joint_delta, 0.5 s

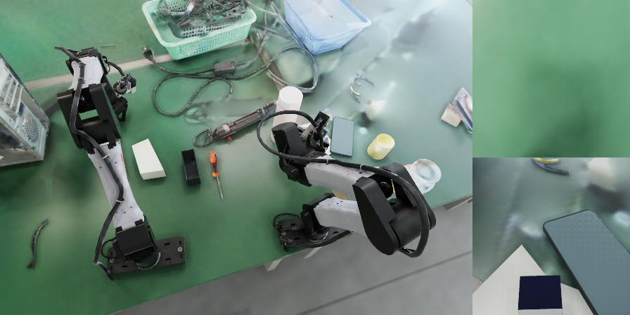R joints 19 63 14 2 57 41, 254 -292 102, 63 -67 -40, -73 -69 1, 56. L joints 11 143 123 -70 2 51, 475 318 22, 1 -3 -100, -64 -77 1, 39. Camera -197 41 865, 47 -10 -88, -16 -99 2

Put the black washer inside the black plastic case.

R500500500500500500501 L499499489506497496499
